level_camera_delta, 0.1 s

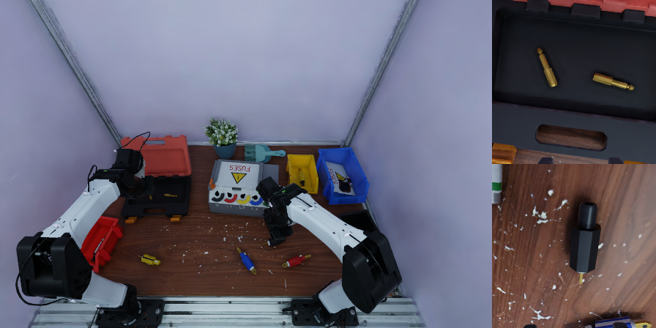R 90 770 340, -5 100 7, 30 8 -95, 46. L -376 720 485, -7 88 46, 99 0 16, 34. Camera 877, -1 77 64, 100 1 0

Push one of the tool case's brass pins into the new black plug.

R506518496491506496501 L500500500500500500499
